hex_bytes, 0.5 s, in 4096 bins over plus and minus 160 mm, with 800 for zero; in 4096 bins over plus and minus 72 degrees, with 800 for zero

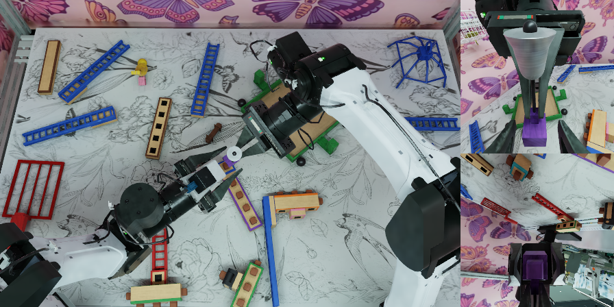R 8 651 282, -72 61 -33, 58 28 -76, 7. L -5 676 279, 79 0 61, 59 29 -76, 46. Camera 866, 0 92 40, 100 0 0

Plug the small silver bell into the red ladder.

8018008008057FD7FFFFF7E98038017FE7F6809824
